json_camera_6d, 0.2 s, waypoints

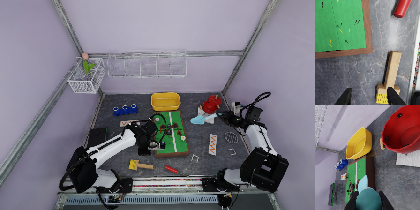R 388 61 823, -56 -27 78, 61 51 61, 23. L -56 277 774, 18 64 75, -3 76 -65, 47. Camera 877, -1 -64 -77
{"right": {"position": [0.388, 0.061, 0.823], "rotation": [0.558, -0.821, 0.123, 0.610, 0.506, 0.610], "gripper": 0.023}, "left": {"position": [-0.056, 0.277, 0.774], "rotation": [0.983, -0.097, -0.153, -0.025, 0.762, -0.648], "gripper": 0.047}}

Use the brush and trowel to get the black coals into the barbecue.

{"right": {"position": [0.387, 0.062, 0.821], "rotation": [0.557, -0.820, 0.131, 0.603, 0.508, 0.615], "gripper": 0.000}, "left": {"position": [-0.066, 0.302, 0.770], "rotation": [0.993, -0.021, -0.115, -0.058, 0.766, -0.640], "gripper": 0.048}}
